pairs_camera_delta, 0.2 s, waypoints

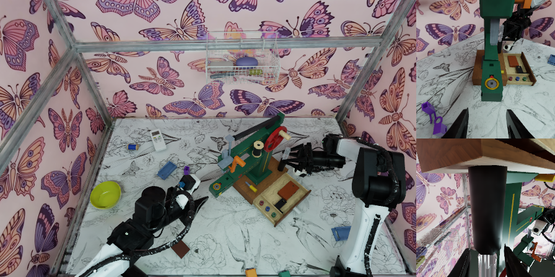R 291 68 905, -98 -4 21, -17 76 -62, 37. L -25 169 733, 71 -27 65, 66 58 -48, 44. Camera 880, -2 -64 -77

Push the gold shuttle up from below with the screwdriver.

R: position x=+0 y=+0 z=+2 rotation rx=+0.0 ry=+0.1 rz=-0.3 grip=+1 | L: position x=+1 y=+2 z=-7 rotation rx=+0.5 ry=+1.3 rz=+0.8 grip=-1
